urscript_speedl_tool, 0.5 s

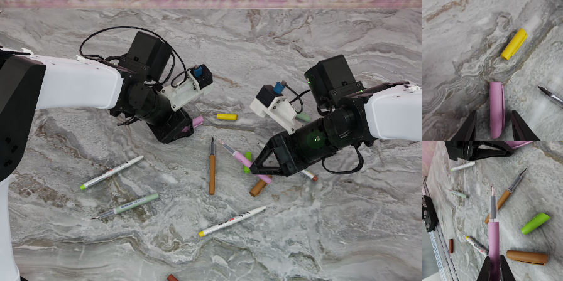R 76 654 369, -73 68 -3, 56 62 55, 10. L -62 708 496, 42 86 27, 53 1 -85, 39. Camera 724, -1 84 54, 100 1 0

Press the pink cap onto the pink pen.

speedl(in_tool([0.000, 0.000, 0.000, 0.00, 0.00, 0.00]), a=5) # right
rq_move(255) # right
speedl(in_tool([0.001, -0.002, -0.001, 0.02, 0.00, 0.00]), a=5) # left
rq_move(148) # left
